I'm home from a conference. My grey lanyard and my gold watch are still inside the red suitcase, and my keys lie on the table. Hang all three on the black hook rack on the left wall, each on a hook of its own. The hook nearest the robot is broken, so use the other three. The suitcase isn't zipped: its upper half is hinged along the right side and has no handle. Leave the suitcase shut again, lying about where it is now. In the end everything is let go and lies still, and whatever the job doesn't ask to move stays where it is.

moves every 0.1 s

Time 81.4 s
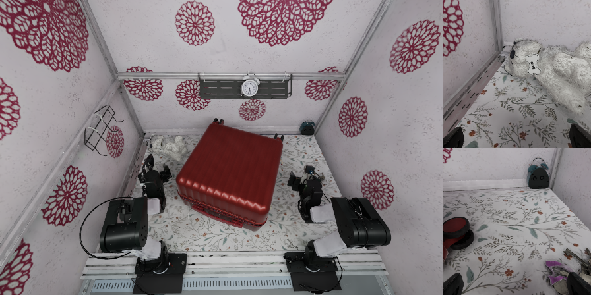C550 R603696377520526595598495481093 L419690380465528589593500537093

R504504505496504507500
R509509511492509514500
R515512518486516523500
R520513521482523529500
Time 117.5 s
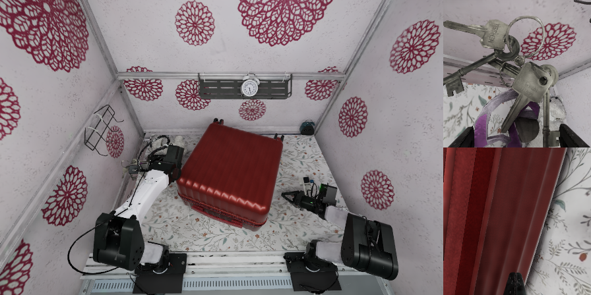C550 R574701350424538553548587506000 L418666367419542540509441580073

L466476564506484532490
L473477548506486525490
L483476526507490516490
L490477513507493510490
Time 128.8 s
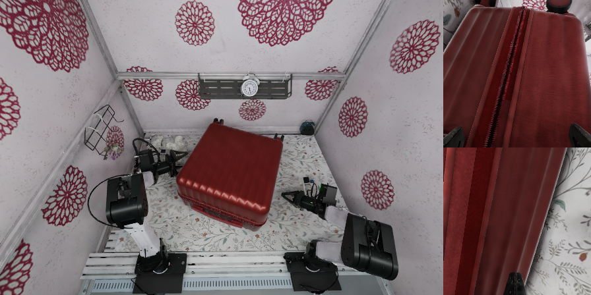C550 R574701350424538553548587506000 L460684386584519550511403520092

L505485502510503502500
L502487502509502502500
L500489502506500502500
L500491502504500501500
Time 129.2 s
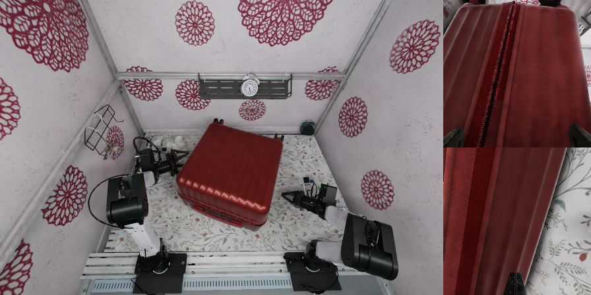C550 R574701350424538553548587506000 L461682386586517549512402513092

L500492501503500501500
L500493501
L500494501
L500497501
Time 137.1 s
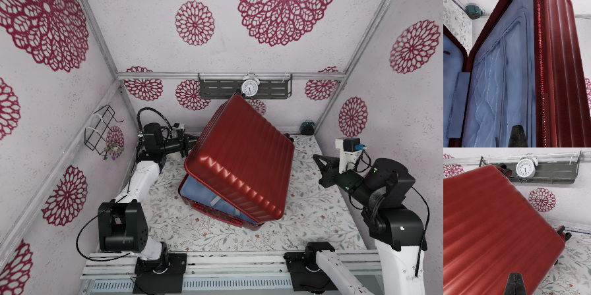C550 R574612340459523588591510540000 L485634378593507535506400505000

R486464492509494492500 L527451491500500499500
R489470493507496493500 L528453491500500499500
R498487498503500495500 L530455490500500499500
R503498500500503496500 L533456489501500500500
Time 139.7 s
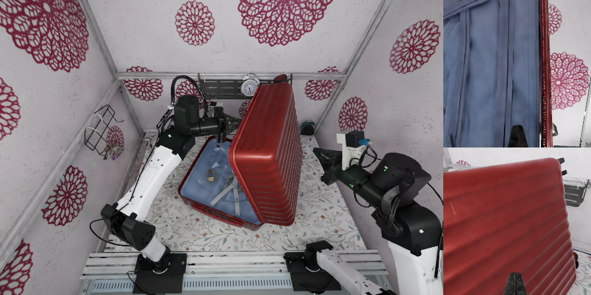C550 R570602338455518588589500546000 L522601364597507524506400504000

L499502503
L499502502
L499502502
L499502501
L499502501
L499503501
L500503500
L500502500
L500502500
L500502500
L500502500
L500502500
L500502500
L491518507498498504515
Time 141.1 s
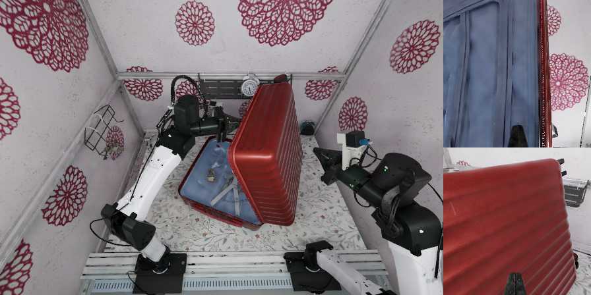C550 R570602338455518588589500546000 L521601365597507525506400504002

L482534514497496508515
L475561520493491518528
L472579520490488527517
L472593514488489535524
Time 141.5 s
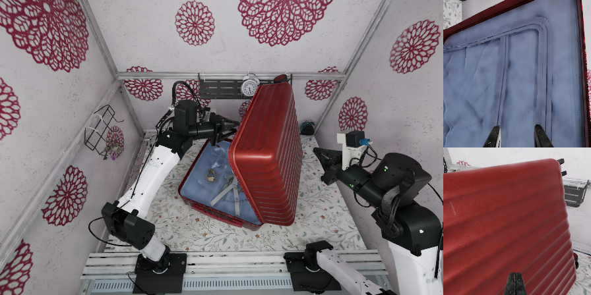C550 R570602338455518588589500546000 L516615371592522533520402508035

L471605511486490541516
L468615510485493546523
L465618508485496550515
L463614503486502552517
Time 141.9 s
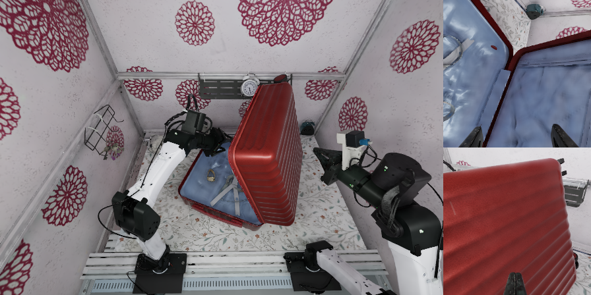C550 R570602338455518588589500546000 L508646376572561534557421521063

L461606499487507553509
L460600495487514553505
L459598491486520553500
L458595487484525551500
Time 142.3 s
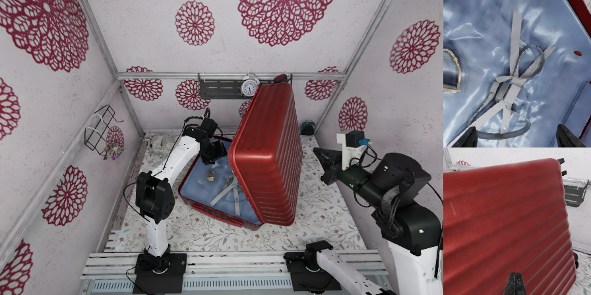C550 R570602338455518588589500546000 L501677380538591519589459518070

L457591483483527549500
L463572481485524538500
L469553481487519529500
L476526484491512518500
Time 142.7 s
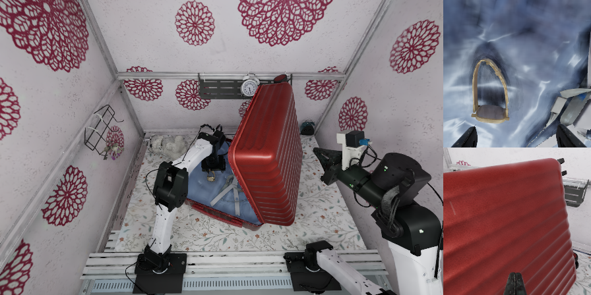C550 R570602338455518588589500546000 L495699378510599505600490501070

L481512485493507512500
L485506485493503509500
L487506484492501507500
L488506484492500506500
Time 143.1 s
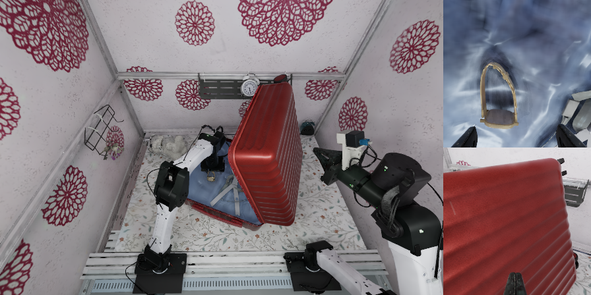C550 R570602338455518588589500546000 L493701379504600505600496496070

L488505484492500506500
L490505485493500505500
L492505487494500504500
L495504491495500503500
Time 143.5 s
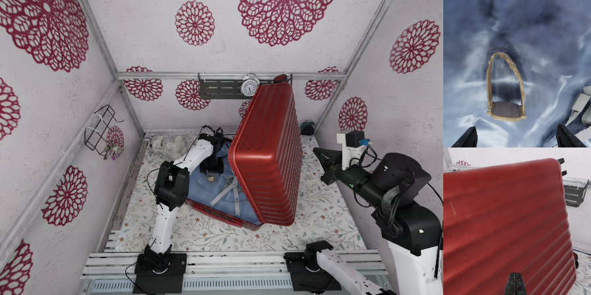C550 R570602338455518588589500546000 L491701376501600501600499495070

L496503494497500502500
L498502497
hold
hold
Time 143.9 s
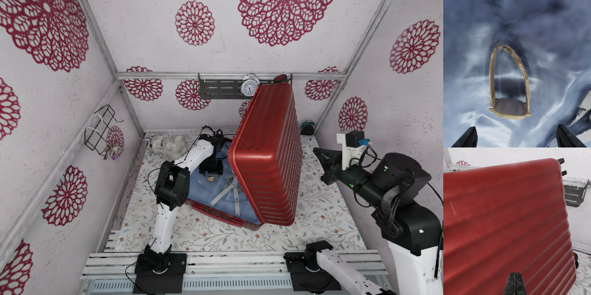C550 R570602338455518588589500546000 L490703375499600498600501495070

hold
L498506502500502500500
L497511503500505500500
L497514504501506499500
L497515506502506499500
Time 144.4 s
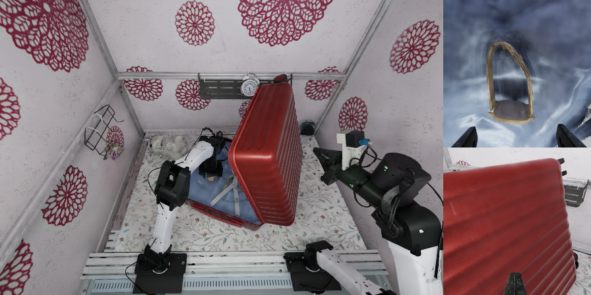C550 R570602338455518588589500546000 L489706373498600496600502491070

L498510508502504499500
L499507509503502498500
L500507509503501498500
L500509507
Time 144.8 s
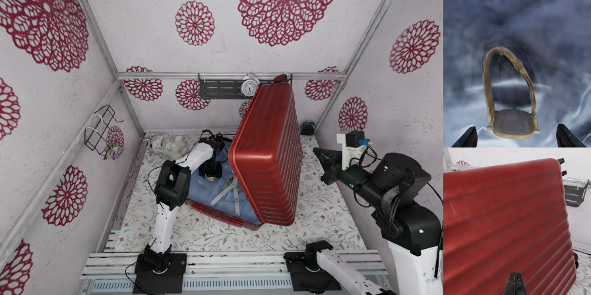C550 R570602338455518588589500546000 L489708374498600497599501488070

L500509507
L500510507
L500508506
L499506506
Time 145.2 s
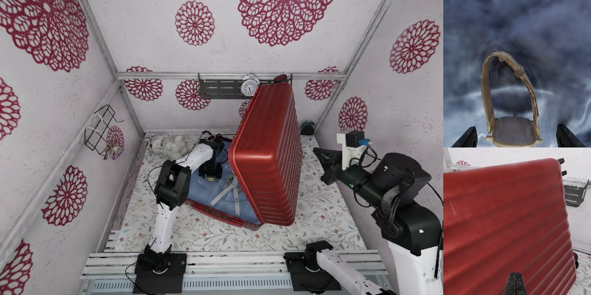C550 R570602338455518588589500546000 L489710374499600498599501487070

L500505505
L500505504
L500505504
L500505504
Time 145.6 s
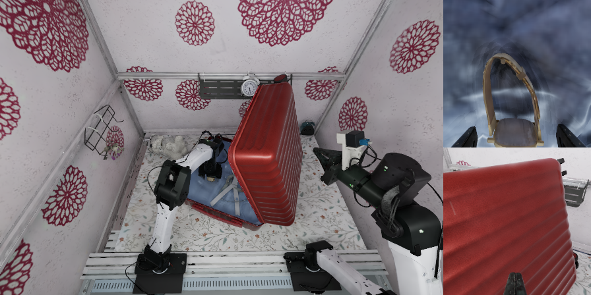C550 R570602338455518588589500546000 L488710375499600498599501488070

L501504503
L502504502
L502503501
L502503501
L501503500
L501503500
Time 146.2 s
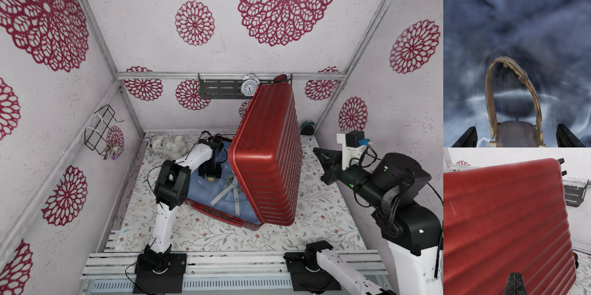C550 R570602338455518588589500546000 L488710375499600499599501488070

L501503500499500500460
L501503500499500500460
L501500499499500500468
L501497499500500500480
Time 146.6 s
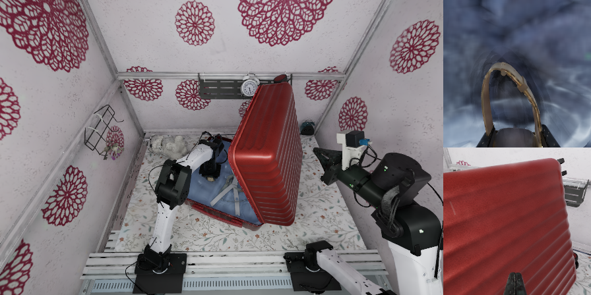C550 R570602338455518588589500546000 L488712376499600499599500488039

L501497499500500500481
L500497499500500500481
L500497499
L500484499
L500471499
L500462500
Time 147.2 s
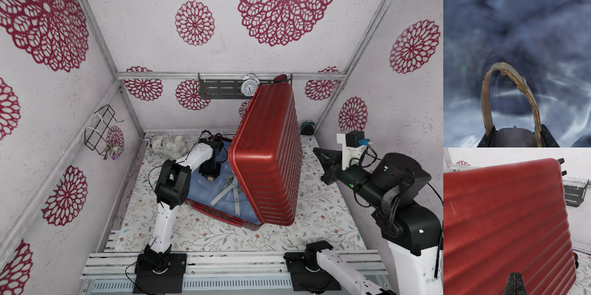C550 R570602338455518588589500546000 L488710375499600498599501488038

L500460500
L499470498
L498481496
L498486496
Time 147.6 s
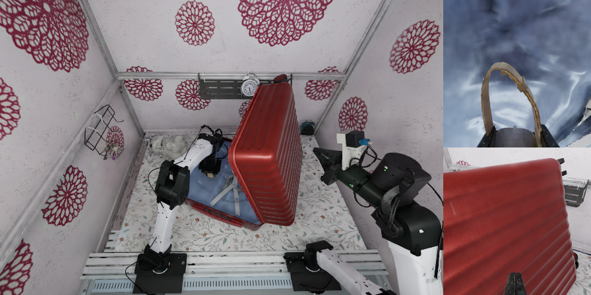C550 R570602338455518588589500546000 L488703376499600497599501488038

L500488499
L501488500
L501488501
L501489502
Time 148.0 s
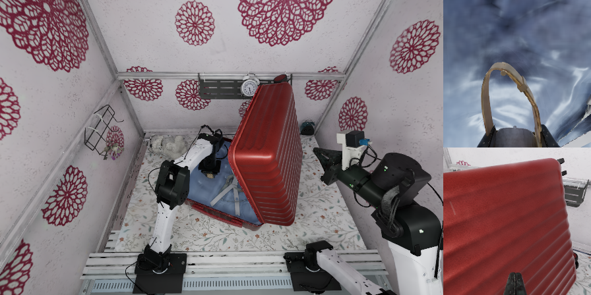C550 R570602338455518588589500546000 L488703375498600496599501488038

L501489502
L501490502
L500491501
L500492501
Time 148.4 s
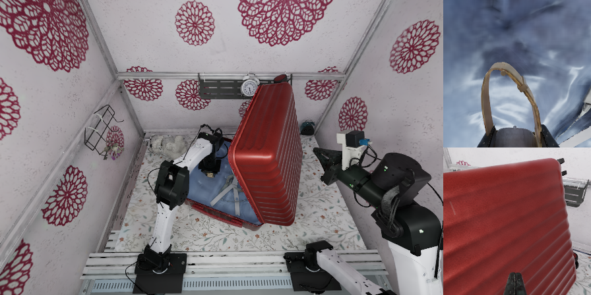C550 R570602338455518588589500546000 L488701375499600498599501488038

L500495501
L501498501
hold
hold
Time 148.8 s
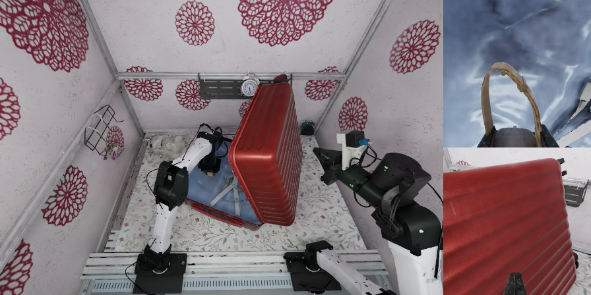C550 R570602338455518588589500546000 L488700376499600499599500488038

L500502500
L500502500
L500502500
L500502500
L500502500
L500502500
L500502500
L500502500
L500502500
hold
L496484503504500502490
L492465506509501503490
L474444516522500510490
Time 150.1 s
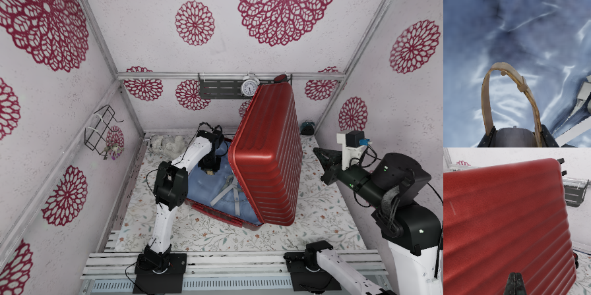C550 R570602338455518588589500546000 L488696377498600503599502488038

L457429523534500516490
L437428528542495523490
L423437533544490528490
L411455538541481531490
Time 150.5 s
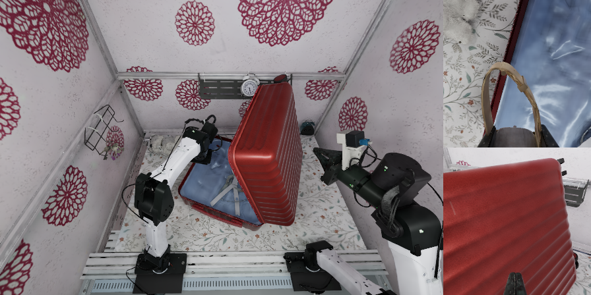C550 R570602338455518588589500546000 L472675381480590537597523498038

L405464543540475532490
L404468542539469531490
L404465538540466529490
L406461534542463526490
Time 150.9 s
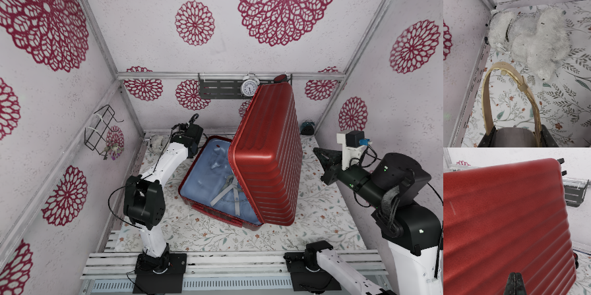C550 R570602338455518588589500546000 L447672391448569550585543529038

L407458528544462523490
L410459522545460520490
L412463516546460517490
L416470511545461514490
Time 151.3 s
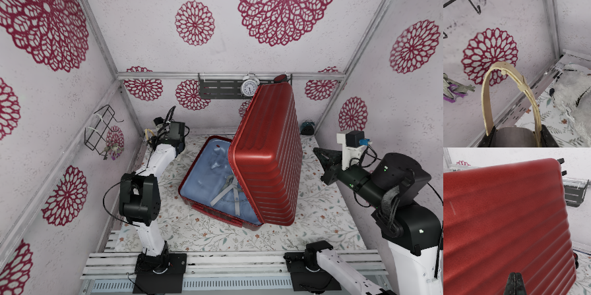C550 R570602338455518588589500546000 L419662398419536546558537572038

L420477505544463511490
L434481502537471508490
L447482501531478507490
L470485500522487505490
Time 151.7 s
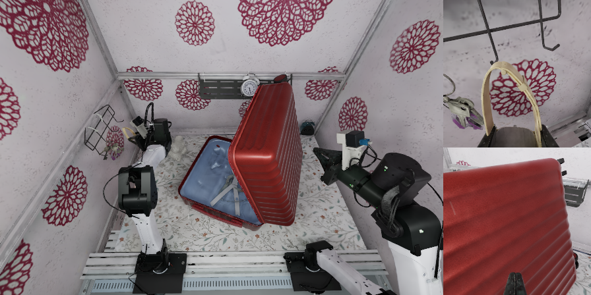C550 R570602338455518588589500545000 L394657400405515527528510595038

L486488501514492504490
L495492500508495502490
L497497500504496502490
L497500500503497502490
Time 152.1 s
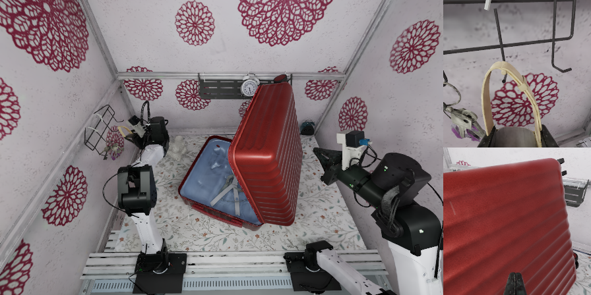C550 R570602338455518588589500545000 L392654400404511524525502597038

L498502501502497501490
L498503501
L499503500
hold
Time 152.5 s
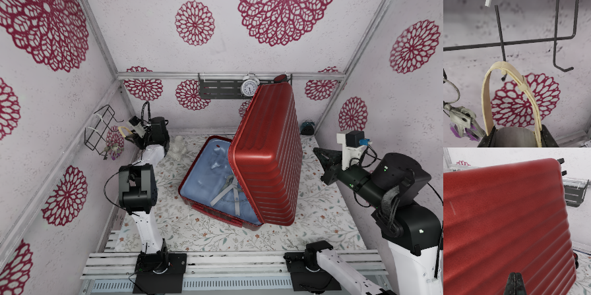C550 R570602338455518588589500545000 L392655400403510523523502597038

hold
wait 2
L493499500
L485500500
L478501501
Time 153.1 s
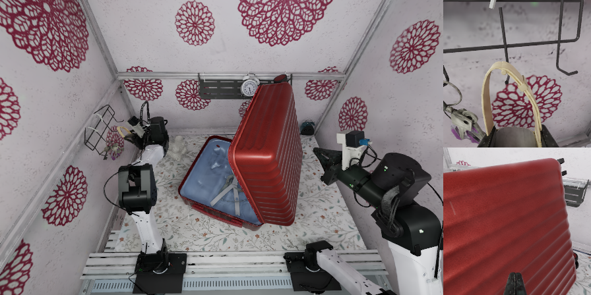C550 R570602338455518588589500545000 L391655400403510522522501598038

L475503504
L477506506
L481508509499504500490
L488506508499504500490
